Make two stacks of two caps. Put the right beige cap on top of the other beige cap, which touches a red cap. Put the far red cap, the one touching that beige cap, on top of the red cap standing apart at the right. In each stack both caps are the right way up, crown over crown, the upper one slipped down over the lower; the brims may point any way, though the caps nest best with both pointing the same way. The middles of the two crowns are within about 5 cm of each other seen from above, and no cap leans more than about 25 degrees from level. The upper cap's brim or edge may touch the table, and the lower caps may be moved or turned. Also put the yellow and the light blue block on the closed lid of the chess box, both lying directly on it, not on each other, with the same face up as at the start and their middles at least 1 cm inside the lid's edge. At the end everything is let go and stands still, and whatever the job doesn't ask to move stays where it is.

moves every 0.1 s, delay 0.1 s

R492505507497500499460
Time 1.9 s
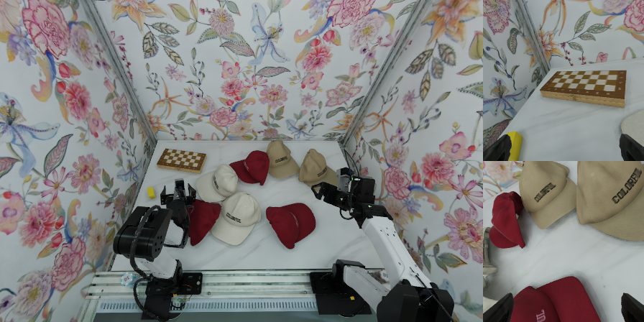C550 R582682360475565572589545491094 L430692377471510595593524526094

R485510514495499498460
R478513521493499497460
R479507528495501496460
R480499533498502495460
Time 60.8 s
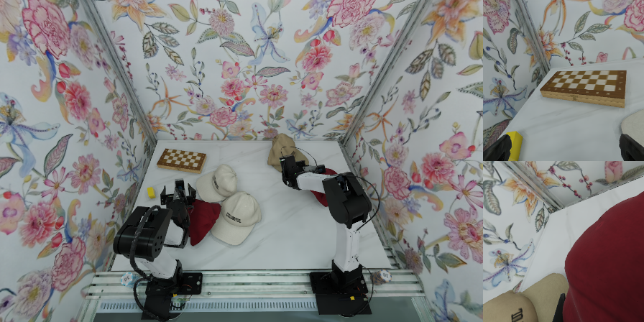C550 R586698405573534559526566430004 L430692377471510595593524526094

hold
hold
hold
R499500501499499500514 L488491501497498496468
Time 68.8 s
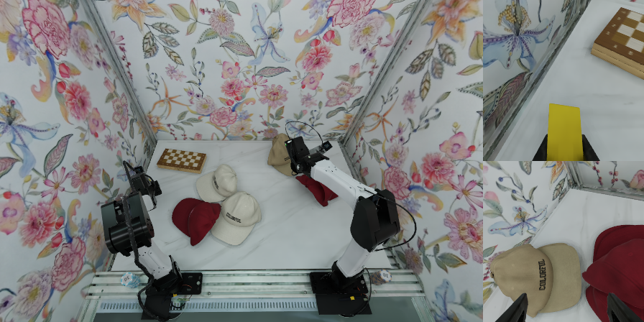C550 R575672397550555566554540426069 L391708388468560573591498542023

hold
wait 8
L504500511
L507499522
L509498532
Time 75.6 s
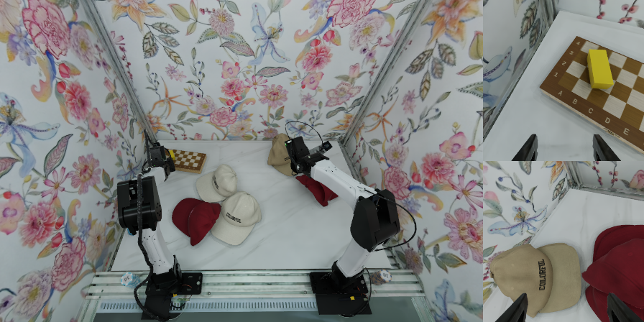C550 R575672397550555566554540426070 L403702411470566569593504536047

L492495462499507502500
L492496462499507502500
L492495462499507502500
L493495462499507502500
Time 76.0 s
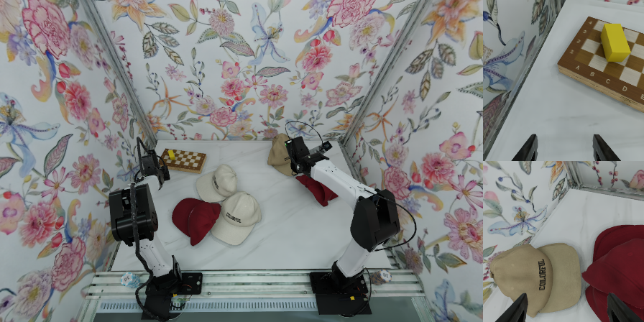C550 R575672397550555566554540426070 L399703399471568568594507533047

L494496462498507502500
L494497462498507502500
L495499461498508502500
L495501459497508501500
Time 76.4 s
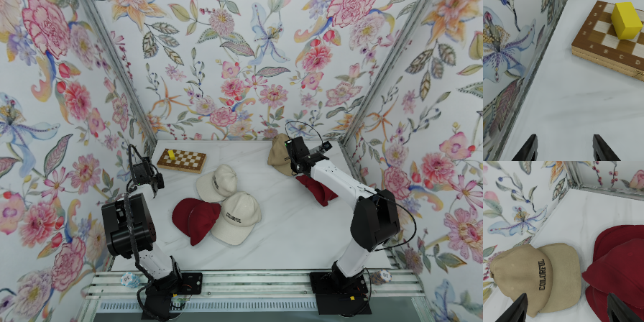C550 R575672397550555566554540426070 L396703388472569567595509530047

L496503459497508501500
L497503459496508501500
L500505458496508500500
L500506458495508500500
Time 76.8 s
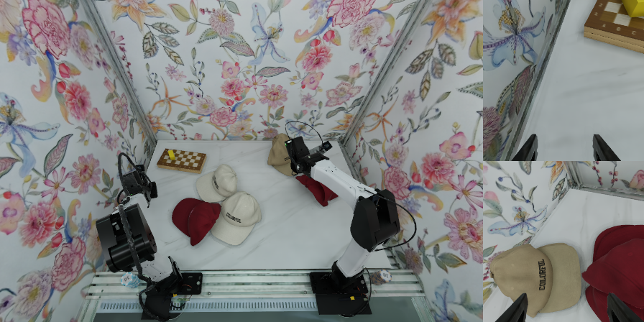C550 R575672397550555566554540426070 L392703377473569567596512527047

L501507457495509499500
L502508457495509499500
L503509457495509499500
L505510458495509499500
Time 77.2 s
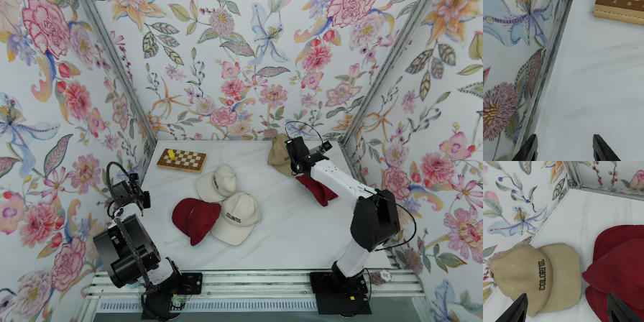C550 R575672397550555566554540426070 L388703365474571565596514524047

L505510458495510499500
L505510458495510499500
L506510458495510498500
L508510460495510498500
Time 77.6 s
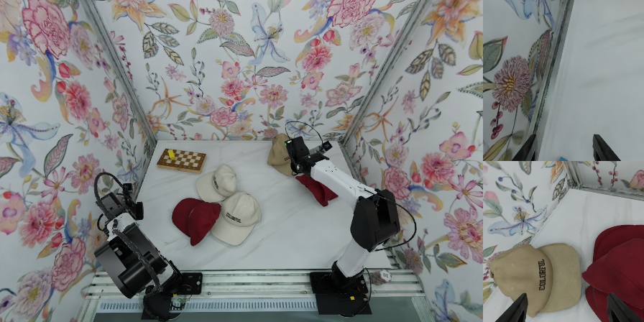C550 R575672397550555566554540426070 L384704353474573563596517520047

L512509472497509497500
L514509474497509497500
L514509476498509496500
L512508474498508497500
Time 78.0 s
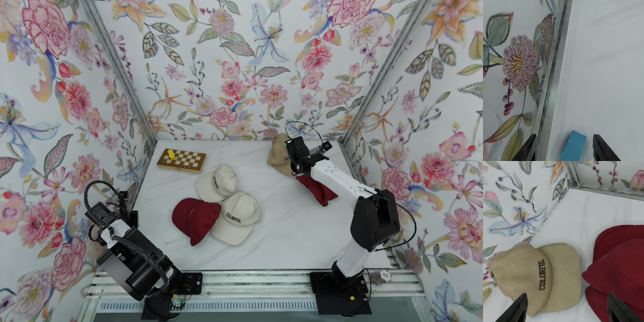C550 R575672397550555566554540426070 L382705345476575561597519516047

L514507481499507496500
L516506484499507496500
L515506485499506496500
L514506485499505496500
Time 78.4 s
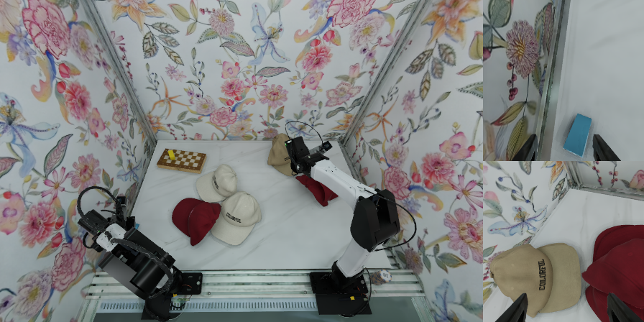C550 R575672397550555566554540426070 L381706340477576560597519513047

L513505486500505496500
L514504488501505496500
L513504488501505496500
L514504489501505496500
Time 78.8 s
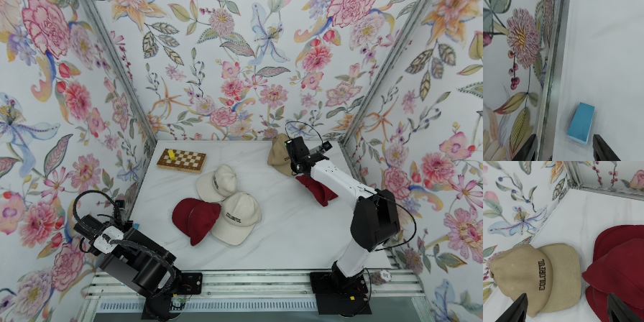C550 R575672397550555566554540426070 L380707337478577559597520511047

L514503491501505496500
L515503494501504496500
L515502497502504496500
L514502498502503496500
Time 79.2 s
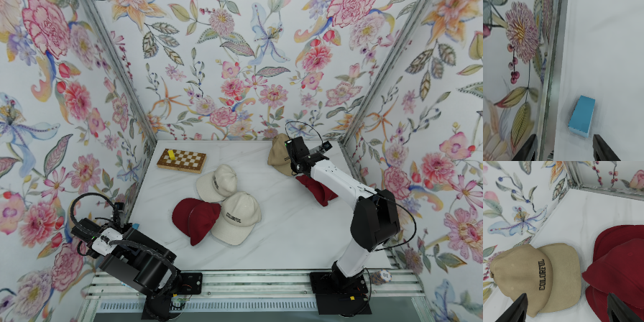C550 R575672397550555566554540426070 L380707335478578559598520509047

L514501498502503496500
L514502498502503496500
L513502497502502496500
L510503498501501497500
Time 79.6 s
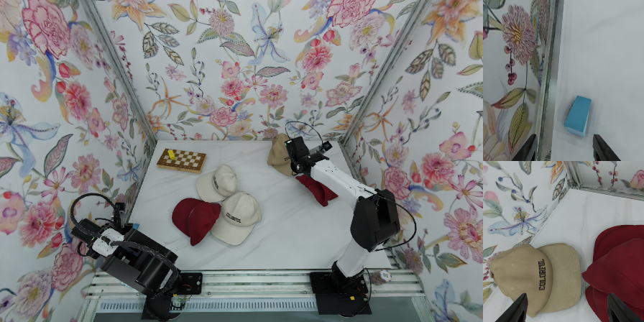C550 R575672397550555566554540426070 L383707335481577561598518508047

L506502499
L502501500
hold
hold
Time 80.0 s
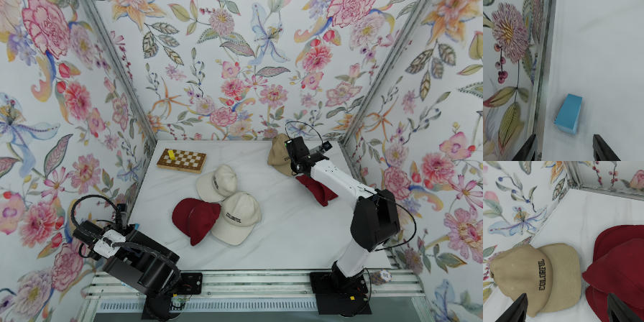C550 R575672397550555566554540426070 L384707335483577561598516507047

hold
L497510503500496500500
L495519505500492500500
L492525507500490500500
L488525508499488501500
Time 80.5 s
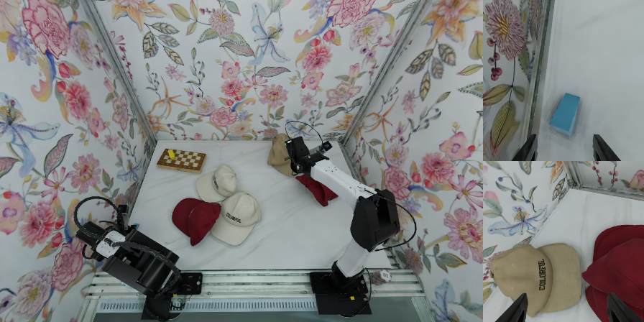C550 R575672397550555566554540426070 L386713335483578560598514511047

L485517508500490503500
L484511507500492505500
L484509506500494505500
L487510506500496504500
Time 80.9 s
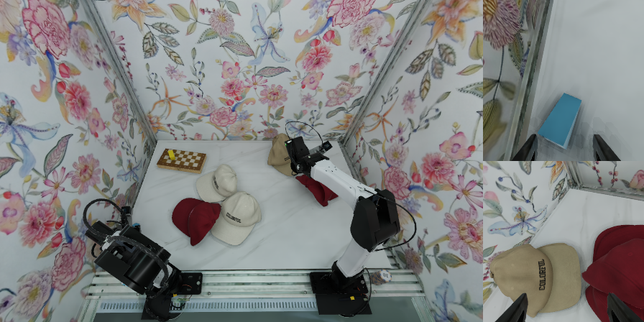C550 R575672397550555566554540426070 L384718337479578559598514517047

L489508504500497503460
L491504503500498503460
L492500503500498503471
L494502501499498502473
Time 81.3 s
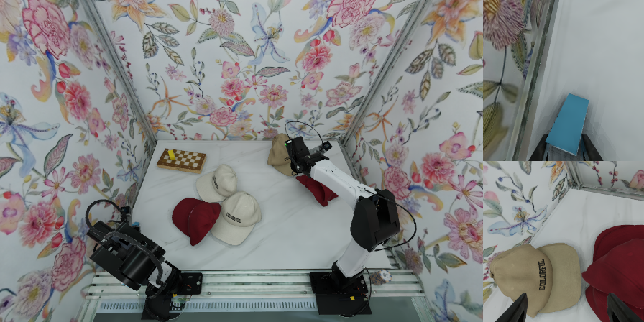C550 R575672397550555566554540426070 L383719338477577559597515518027

L495502501499498502473
L495502501499498502473
L496489501
L498475501
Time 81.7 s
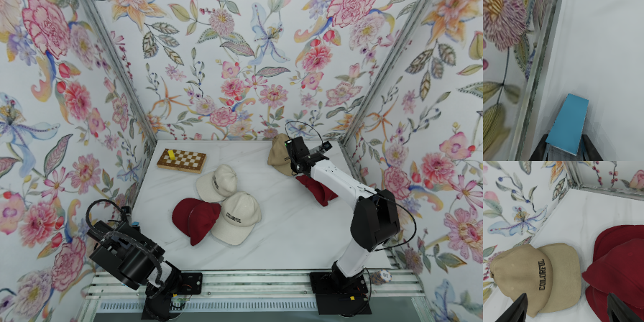C550 R575672397550555566554540426070 L382720338476577559597516518027

L501465507
L502457514
L503470511
L503486503498498498490
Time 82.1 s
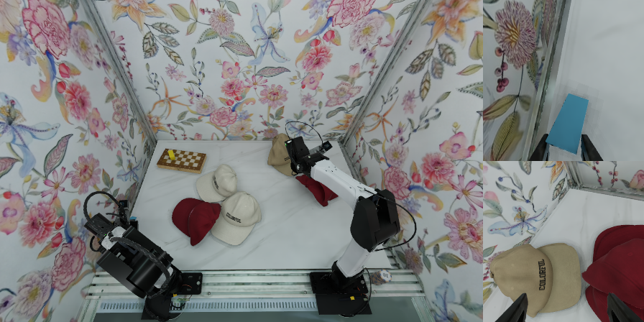C550 R575672397550555566554540426070 L382709342474576560597519518027

L502497496498498497490
L501497497
L499495499
L498494500
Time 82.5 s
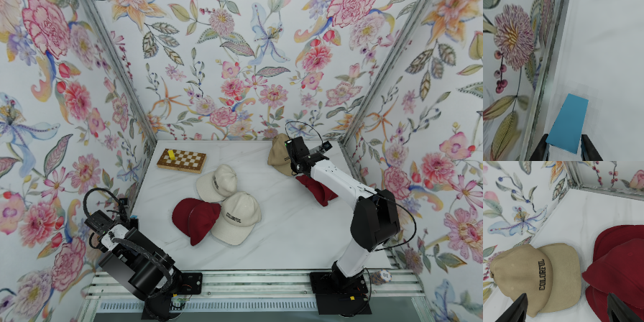C550 R575672397550555566554540426070 L383710341476578558597516518027

L497493501
L497493501
L497495501
L499497500
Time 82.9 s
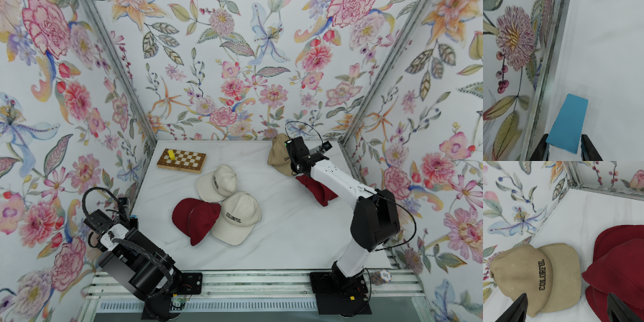C550 R575672397550555566554540426070 L383708341476577558597517519027

hold
hold
L505499511
L510499521500500499490
L514499530
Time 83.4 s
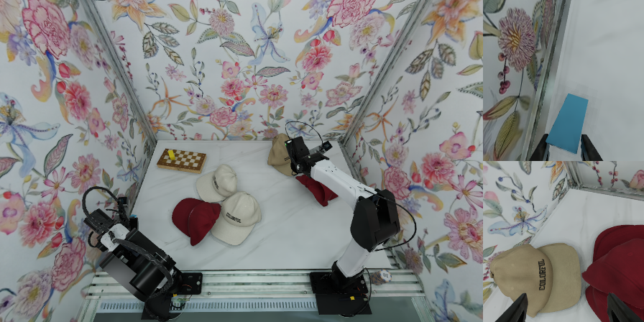C550 R575672397550555566554540426070 L385708343477578558597516518027

L512499532501498498490
L510501532500496498490
L509502532500496498490
L509501533501496499490
